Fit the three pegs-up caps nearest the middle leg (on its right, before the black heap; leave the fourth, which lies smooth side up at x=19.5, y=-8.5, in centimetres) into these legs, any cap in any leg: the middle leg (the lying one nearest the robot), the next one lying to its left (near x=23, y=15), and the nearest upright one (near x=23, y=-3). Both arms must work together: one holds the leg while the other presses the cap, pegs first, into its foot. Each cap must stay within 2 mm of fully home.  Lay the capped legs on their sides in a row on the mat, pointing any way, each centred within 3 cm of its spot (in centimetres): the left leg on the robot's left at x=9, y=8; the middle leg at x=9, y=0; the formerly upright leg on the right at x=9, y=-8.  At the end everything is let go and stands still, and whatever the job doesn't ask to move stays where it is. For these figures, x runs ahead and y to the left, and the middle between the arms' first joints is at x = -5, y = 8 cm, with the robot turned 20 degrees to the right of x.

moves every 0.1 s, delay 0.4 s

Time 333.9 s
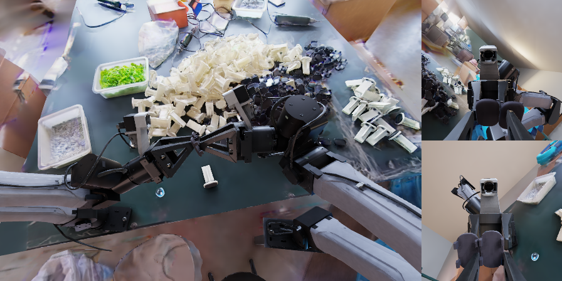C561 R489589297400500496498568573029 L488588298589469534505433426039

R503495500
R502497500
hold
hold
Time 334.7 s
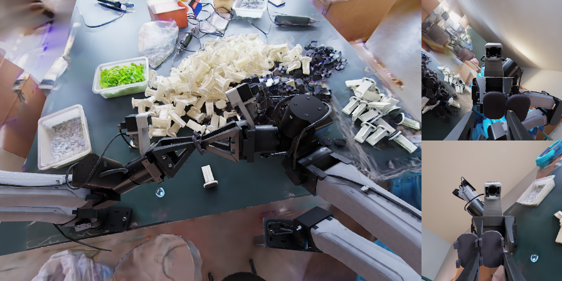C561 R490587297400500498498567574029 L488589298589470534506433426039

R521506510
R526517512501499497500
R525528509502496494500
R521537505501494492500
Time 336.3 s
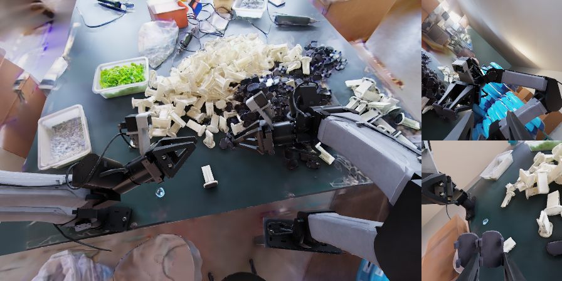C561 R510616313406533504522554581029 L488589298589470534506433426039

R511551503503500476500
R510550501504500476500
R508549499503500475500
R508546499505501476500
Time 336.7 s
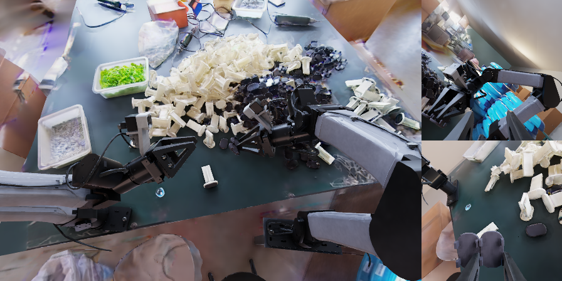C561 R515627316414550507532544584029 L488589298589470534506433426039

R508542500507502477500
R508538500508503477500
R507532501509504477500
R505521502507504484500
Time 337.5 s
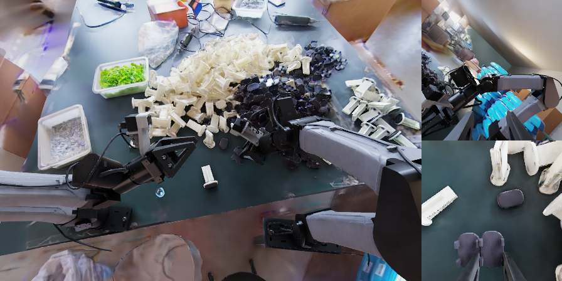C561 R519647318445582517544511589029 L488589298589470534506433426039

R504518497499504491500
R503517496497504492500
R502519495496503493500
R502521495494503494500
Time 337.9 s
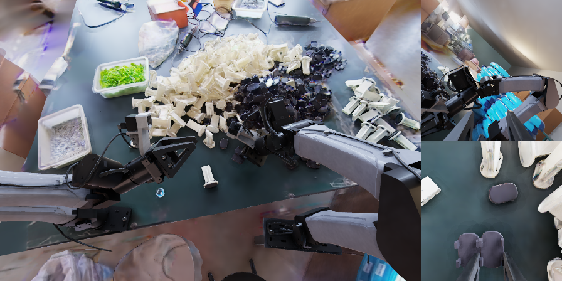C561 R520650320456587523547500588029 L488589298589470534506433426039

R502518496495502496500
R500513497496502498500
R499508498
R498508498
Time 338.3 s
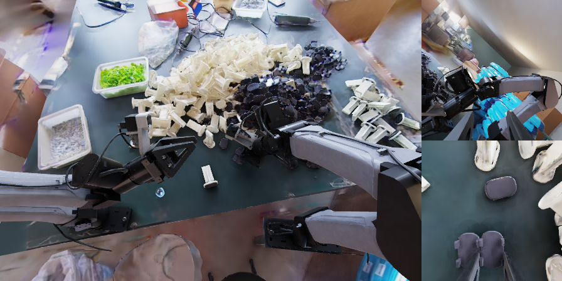C561 R521652320463590524548496588029 L488588298589470534506433426039

R498508498
R498508498
R499506498
R499504499
R499503499
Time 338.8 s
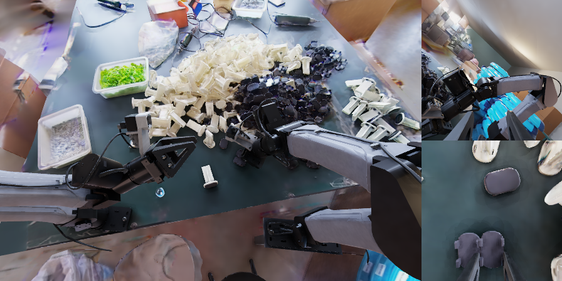C561 R522654319465591522549497587029 L488588298589470534506433426039

R500503498
R500502498
R501502498
R501502497
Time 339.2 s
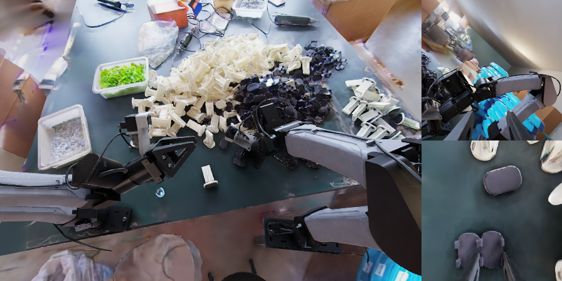C561 R521655319465591522550498587029 L488588298589470534506433426039

R501502498
R501502498
R501502497
R501502498
R501502498
R501501498
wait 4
R500500500500500500514
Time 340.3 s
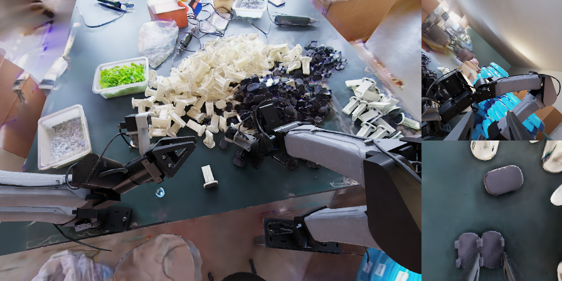C561 R521656319465591521550499587029 L488588298589470534506433426039

R500499500501500500510
R500499500500500500505
hold
hold
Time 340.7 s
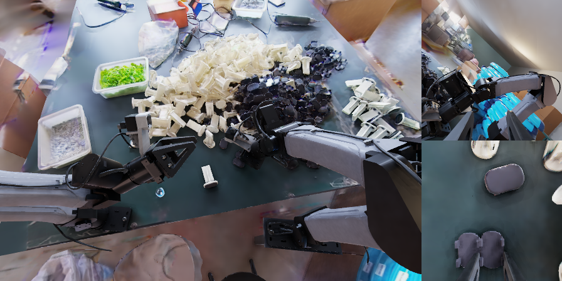C561 R521656319465591521550499587031 L488588298589470534506433426039

hold
hold
R500495501502500500500
R500491501504500501500
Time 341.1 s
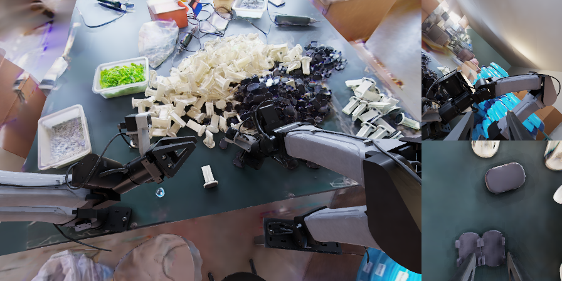C561 R522656319465591521550499587039 L488588298589470534506433426039

R500485502506500502500
R500480502508500503500
R502481504508501503500
R505484505507502502500
R506489505504503502478
R507492506503503501478
R506494504502503501489
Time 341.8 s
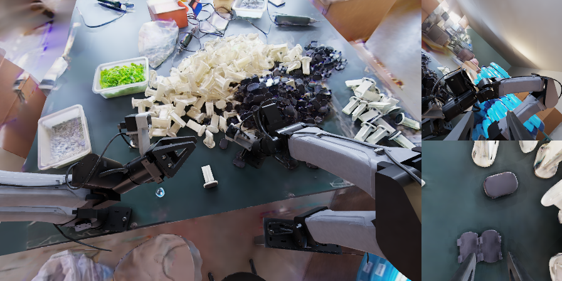C561 R521652320464589526550495586039 L488588298589470534506433426039

R503495503
R502495502
R502495502
R502495502
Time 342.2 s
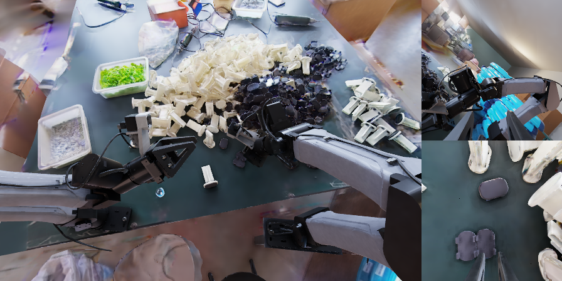C561 R522650321463588530552492585017 L488588298589470534506433426039

R502495502
R502496501
R501498500
hold
hold
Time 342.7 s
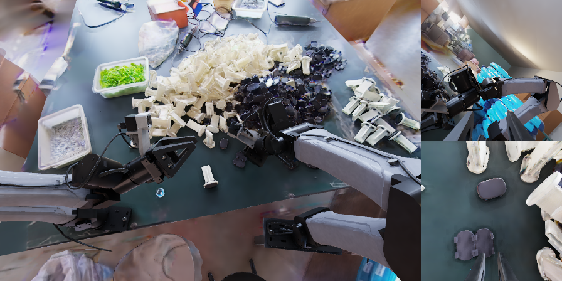C561 R523649321463588531552492585017 L488588298589470534506433426039

hold
R501506500498498498500
R502511500497497497500
R502515500496495496500
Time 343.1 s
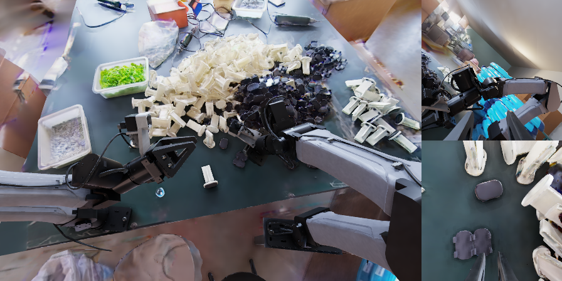C561 R523648322463587533553491585017 L488588298589470534506433426039

R502518500496493495500
R501514501497493496500
R500510503498494497500
R499509504498495498500
R498508504498496498500
R497508505498497498500
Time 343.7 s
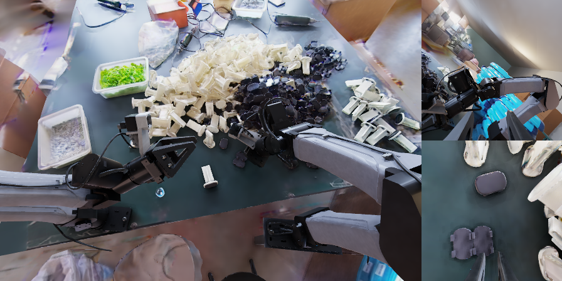C561 R524652321465589528551493586017 L488588298589470534506433426039

R497507506498497499500
R497504507499497499500
R496501508500497499500
R496499508501497500500
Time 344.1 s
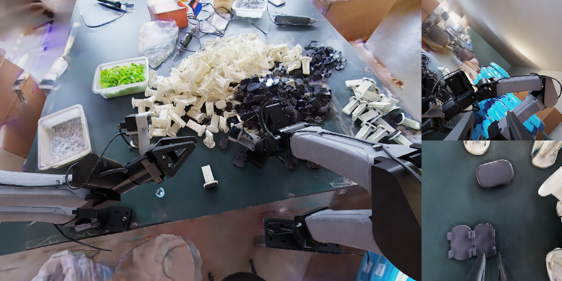C561 R525655320466591524550495587017 L488588298589470534506433426039

R496500508501497500500
R496500507501497500500
R496500507501497500500
R497499507501497500500
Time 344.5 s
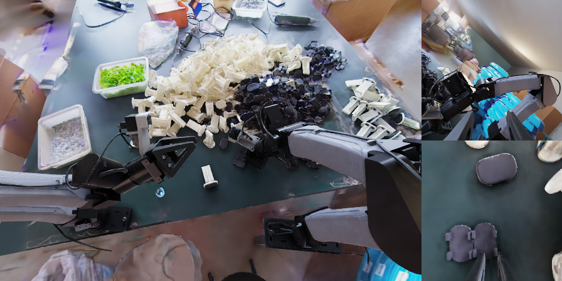C561 R525656320467592522550497587017 L488588298589470534506433426039

R497499507502497500500
R497500506
R497499506
R497499505
R497499505
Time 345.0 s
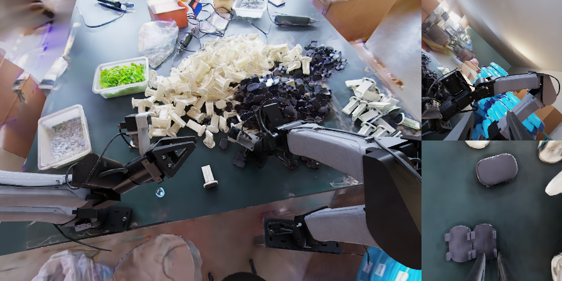C561 R525657320467592521548497587017 L488588298589470534506433426039

R497498506
R496498507
R496498507
R496498505
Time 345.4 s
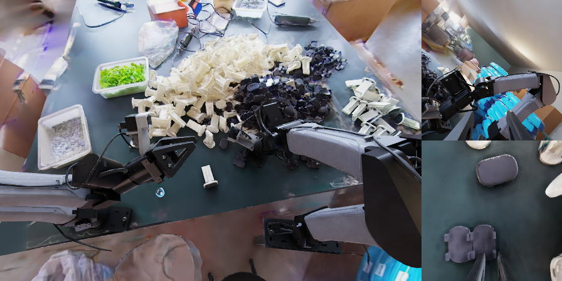C561 R524657320467592521548497588017 L488588298589470534506433426039

R497498504
R498498504
R498498504
R498499504
R498499502
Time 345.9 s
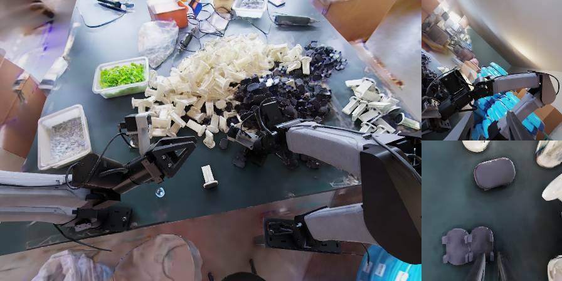C561 R524656321467592521548497588017 L488588298589470534506433426039

hold
hold
hold
R500500500500500500483
R500500500500500500483
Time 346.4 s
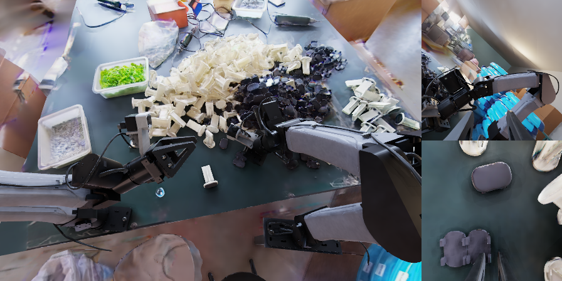C561 R524656322467592522547496588017 L488588298589470534506433426039

hold
hold
hold
hold
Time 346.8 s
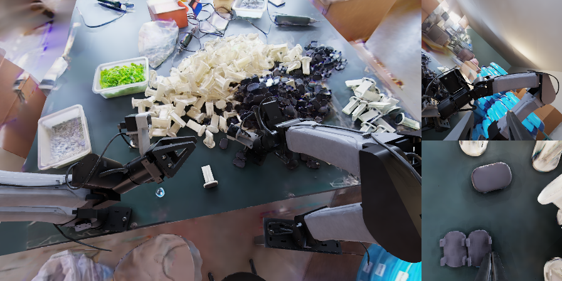C561 R524656322467592522547496588003 L488588298589470534506433426039

R500490499
R501480498
R500468494499500505499
R499461488497499509499
R496458482494499515499
R493459478490498520499
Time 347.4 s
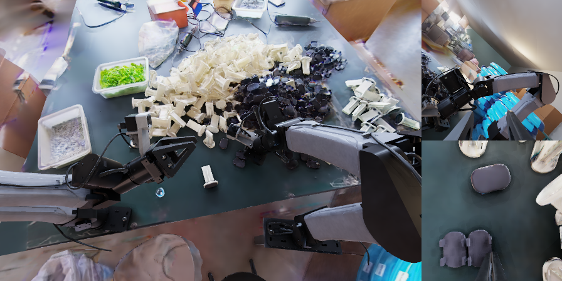C561 R524655323466591523547495588002 L488588298589470534506433426039

R489460474488497524499
R486459472488497526499
R482457471488496528499
R480455471489496529499
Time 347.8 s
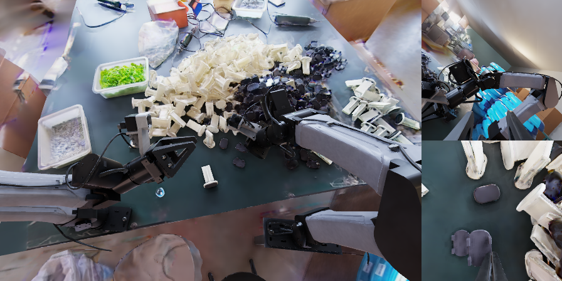C561 R523644324459588525548497588002 L488588298589470534506433426039

R479454471489496529499
R478453471489496529499
R478452471489497530499
R478451472488498530499
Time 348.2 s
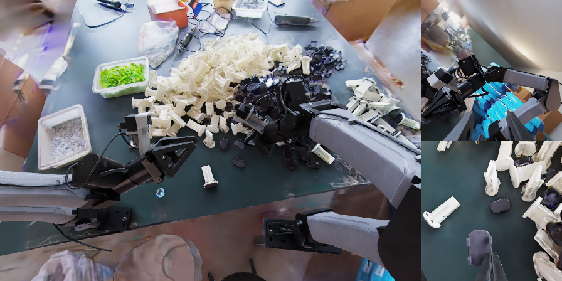C561 R520633321441578519546513588002 L488588298589470534506433426039

R478451473487499531499
R478451474487499531499
R478452474486501531499
R478454474485504530499
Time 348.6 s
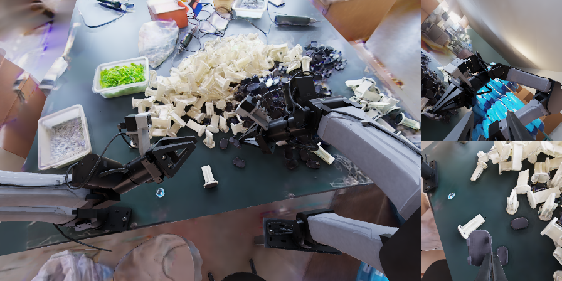C561 R514622317423563513538528588002 L488588298589470534506433426039

R477457475485504530499
R476458478487503529499
R482466486490502523499
R484469490493499519499
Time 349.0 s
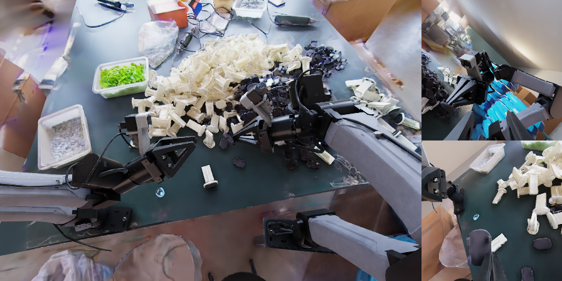C561 R509609312410543510530543585002 L488588298589470534506433426039

R486472491496498516499
R487476488497496514499
R489479487498496512499
R493483490499497509499
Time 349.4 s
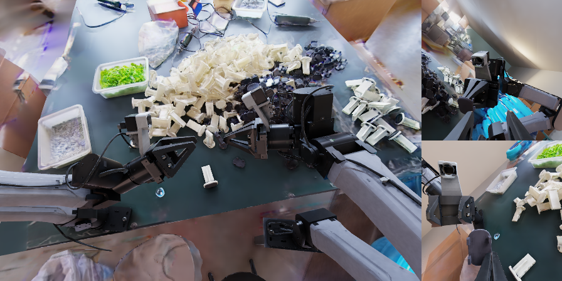C561 R502600306403522512523557579002 L488588298589470534506433426039

R494487490500497508499
R495491490499496507499
R494493490499495507499
R495495491499496506499
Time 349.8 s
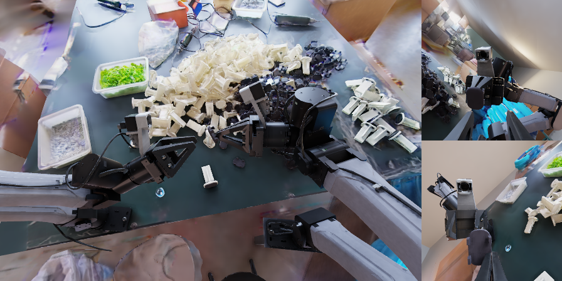C561 R498594305401511510515561578002 L488588298589470534506433426039

R495497491498495505499
R494499491498495504499
R496501492498496503499
R498503492497497502499
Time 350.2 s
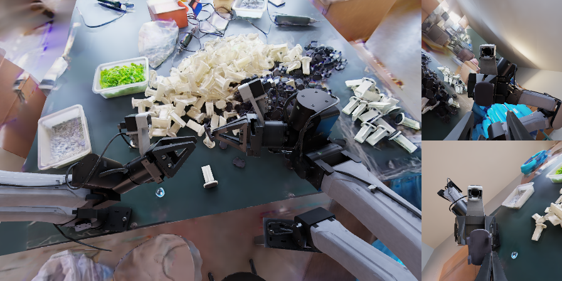C561 R496590304400504508509561579002 L488589298589470534506433426039

R500504493497498501499
R500505494497498501499
R500506494497498500499
R500506494498498500499
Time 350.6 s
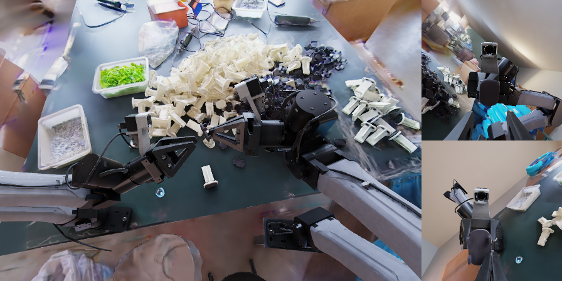C561 R494588303400500505504561579002 L488589298589470534506433426039

R500505494498498500499
R500503496
R501500497
R501499498
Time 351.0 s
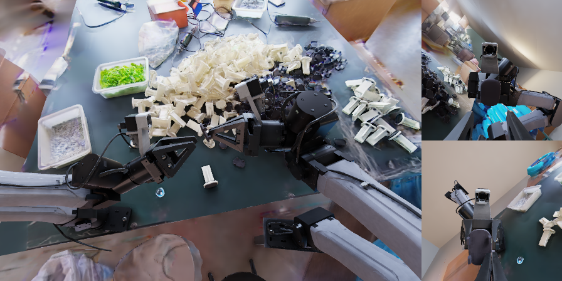C561 R494588303400500505504562578002 L488589298589470534506433426039

hold
hold
hold
hold
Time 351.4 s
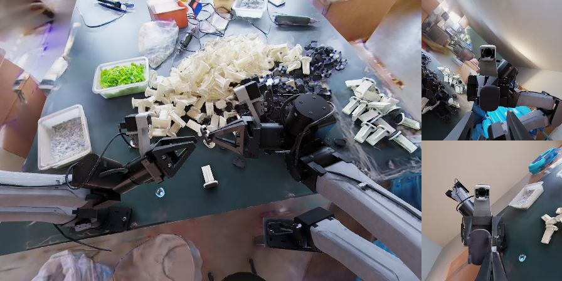C561 R494590302400500503503563577002 L488589298589470534506433426039

R496500498497498500499
R492501497494496500499
R491501497494496499499
R491503499494496499499
R491503501495497499499
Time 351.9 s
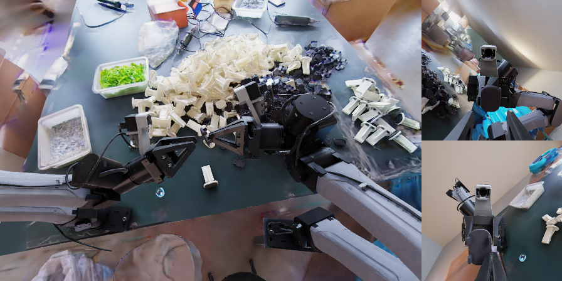C561 R494589301400500503502563577002 L488589298589470534506433426039

R491502501496497499499
R491500501497497499499
R490499502498497499499
R492498503
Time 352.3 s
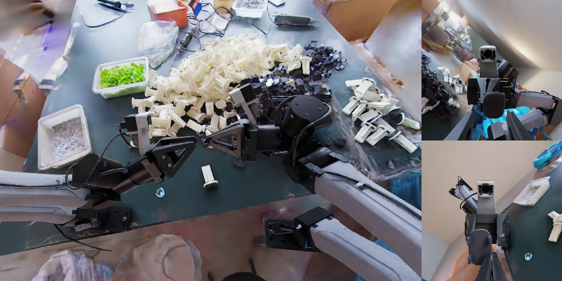C561 R492590299400500499499567575002 L488589298589470534506433426039

R494496504
R496493505
R496493506
R497493506
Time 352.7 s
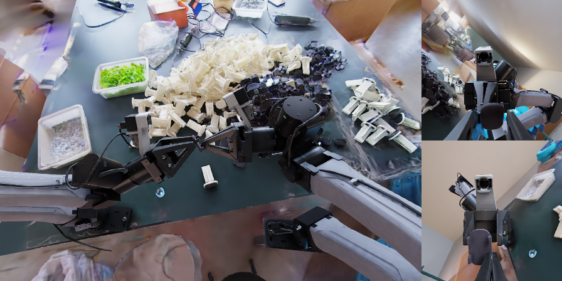C561 R490592298400501495497570572002 L488589298589470534506433426039

R497493506
R497495505
R498498503
R499501502
hold
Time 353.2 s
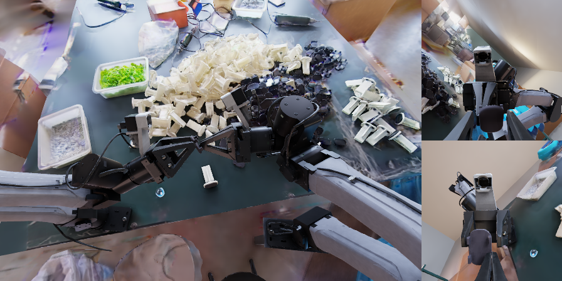C561 R489592298400501494497570572002 L488589298589470534506433426039

hold
L500500500500500500483
L500500500500500500483
L500500500500500500491
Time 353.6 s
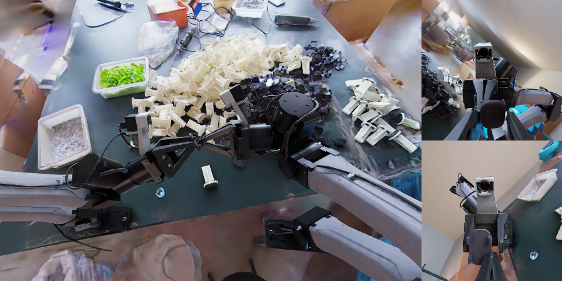C561 R488591299400501494496569572002 L488589298589470534506433426039

L501501501499500500495
L501501501499500500495
L500501501
L501501500500500500506
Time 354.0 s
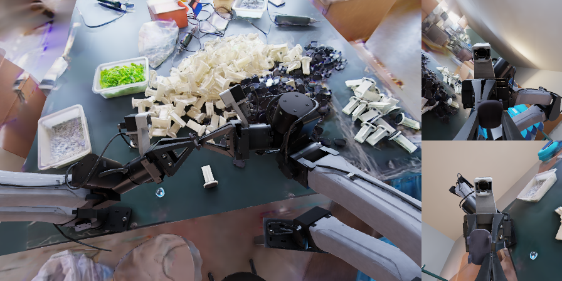C561 R488591299400501494497570572002 L488588298589469534505433426027

L501501501
L500501501
L500501500
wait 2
R501500500500500500515
R501500500500500500515
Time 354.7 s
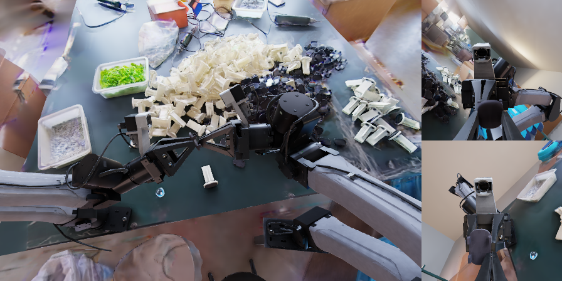C561 R488591299400501494497570572002 L488588298589469534505433426027

R505499501500500500511 L498501499
R509498502 L496501499
R507505507502502496500 L494507487499504502500
R504511511504503492500 L492511476499508503500
R492519512506504488500 L493513463499512504500
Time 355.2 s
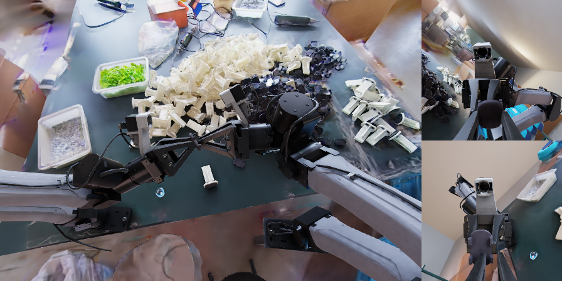C561 R488591299400501494497570572015 L488589298589470534505432426027

R482528516506506486500 L498516456499515505500
R475537518506508483500 L502520454499517506500
R482532514504507487500 L502516468499512505500
R482528516506509487500 L503516467499512505500
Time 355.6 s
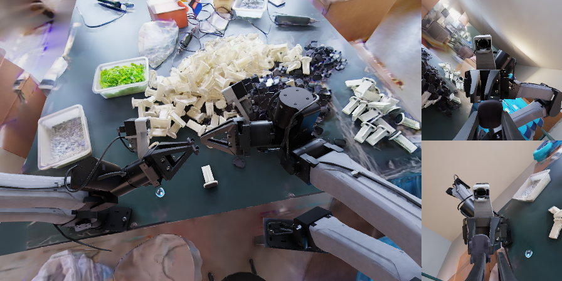C561 R489591302400505497501569573016 L486592295591472532505432427027

R479527518508509487500 L503515463499513505500
R472529518509509485500 L504520456499515506500
R481523516507508488500 L503517469499511505500
R481524517508509488530 L503517470499510505500
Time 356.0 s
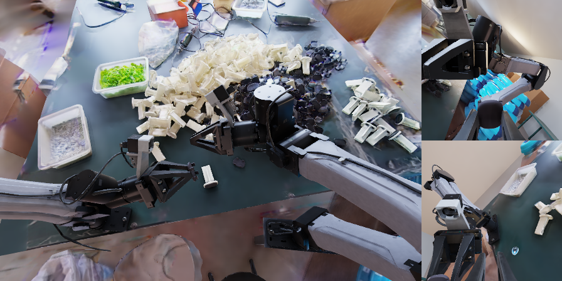C561 R482599306402519502514565574016 L486597283595477519497431427027

R478525519509510487530 L502512467498512503500
R472528519509509486514 L502512460498514503500
R472530520509511483500 L502511460497515503500
R473530522510513482500 L501508459497517502500
